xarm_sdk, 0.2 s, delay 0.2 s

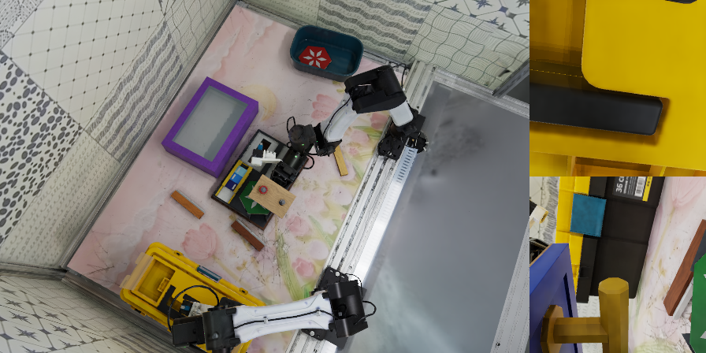R 274 100 108, 11 99 -12, 19 -14 -97, 11. L 213 459 172, -1 0 -100, 12 -99 0, 22. Camera 158 376 1189, 14 -28 -95, -89 -45 0
right.set_servo_cartesian([274.1, 100.2, 108.2, -97.2, -11.8, -4.7])
right.set_gripper_position(103)
left.set_servo_cartesian([212.7, 458.7, 172.3, 179.9, 0.3, 7.1])
left.set_gripper_position(212)

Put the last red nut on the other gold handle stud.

right.set_servo_cartesian([274.1, 100.2, 108.0, -97.2, -11.7, -4.7])
right.set_gripper_position(0)
left.set_servo_cartesian([210.0, 456.5, 192.0, 182.0, -3.7, 7.5])
left.set_gripper_position(159)
